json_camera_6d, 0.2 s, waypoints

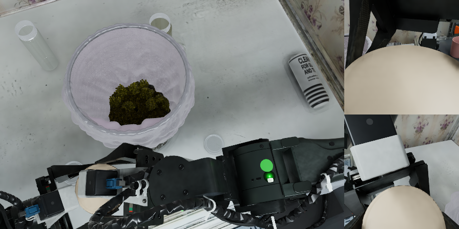R -105 113 498, -89 12 43, 0 -97 26, 75. L -117 127 545, 89 -31 32, 39 90 -21, 76. Camera 835, 0 -33 -94
{"right": {"position": [-0.105, 0.113, 0.498], "rotation": [-0.449, -0.232, -0.863, -0.003, -0.965, 0.261], "gripper": 0.075}, "left": {"position": [-0.117, 0.127, 0.545], "rotation": [0.222, -0.311, -0.924, 0.391, 0.897, -0.208], "gripper": 0.076}}

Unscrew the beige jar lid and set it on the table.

{"right": {"position": [-0.089, 0.140, 0.496], "rotation": [-0.398, -0.027, -0.917, -0.396, -0.896, 0.199], "gripper": 0.034}, "left": {"position": [-0.118, 0.124, 0.545], "rotation": [0.223, -0.323, -0.920, 0.398, 0.891, -0.217], "gripper": 0.036}}
